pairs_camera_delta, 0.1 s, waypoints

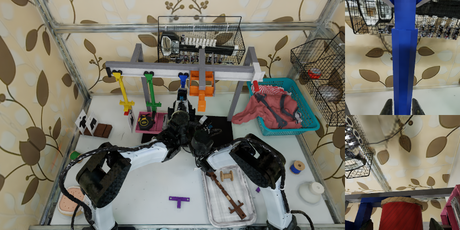R 35 -4 893, -36 -80 49, -19 58 79, 60. L 40 -67 823, 8 -78 62, 100 5 -7, 20. Camera 881, -2 -62 -78

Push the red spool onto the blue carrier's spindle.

R: position x=+4 y=+4 z=-3 rotation rx=+0.0 ry=-0.2 rz=-0.4 grip=+1 | L: position x=+1 y=+0 z=+0 rotation rx=-0.3 ry=+0.2 rz=+0.5 grip=+40
